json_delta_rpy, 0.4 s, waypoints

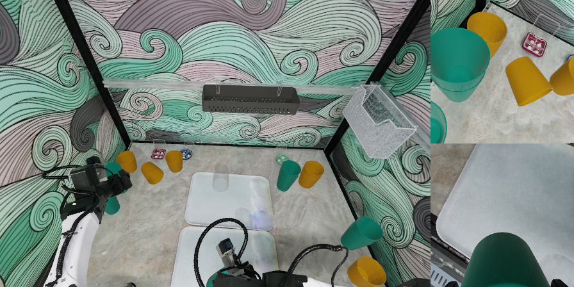R 75 11 173, 34 40 -85, 49 -85 -20, 65. L 355 420 213, 78 13 -61, 36 -90 27, 91. Camera -46 39 852, 69 3 -72, 5 -100 1

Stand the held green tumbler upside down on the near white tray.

{"right": {"position": {"x": -5.2, "y": -11.8, "z": -38.0}, "rotation": {"roll": -10.7, "pitch": -3.7, "yaw": 0.0}, "grip": 0.26}, "left": {"position": {"x": 14.8, "y": 37.3, "z": -7.0}, "rotation": {"roll": 10.9, "pitch": 1.7, "yaw": 1.4}, "grip": 1.00}}
